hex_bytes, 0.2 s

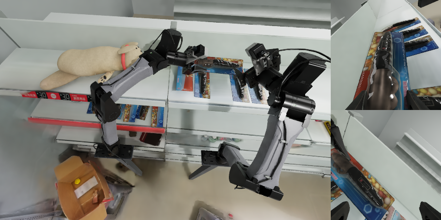R 303 363 422, -25 22 94, 77 -54 33, 92. L 174 444 498, 96 26 5, -7 42 -90, 50. Camera 842, 1 86 51, 100 -1 0

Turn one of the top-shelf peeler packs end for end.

86A7AB81384D8E067F00085B7F874E89881E9CDEBD
